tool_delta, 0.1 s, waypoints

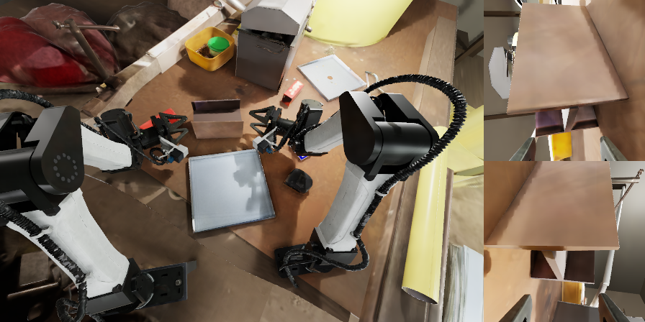R 74 485 399, -90 18 40, -16 -98 8, 55. L -157 492 368, 79 17 59, -13 99 -10, 56. Camera 552, 6 90 44, 100 -7 0

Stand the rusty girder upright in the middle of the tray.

R506492507500503499499 L500500500499500499499
